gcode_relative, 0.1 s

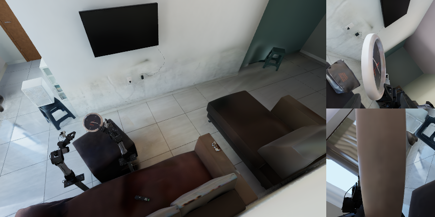R 433 -91 246, 62 76 20, 45 -14 -88, 26. L 441 183 287, 56 -79 25, -54 -12 83, 50. Camera -919 -391 1834, 62 -27 -74, -40 -92 0

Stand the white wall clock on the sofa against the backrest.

T1 G91 G1 X0.0 Y0.0 Z0.0 A0.0 B0.0 C0.0 S0.0
T2 G91 G1 X-3.0 Y21.5 Z5.7 A0.3 B3.5 C0.3 S50.1
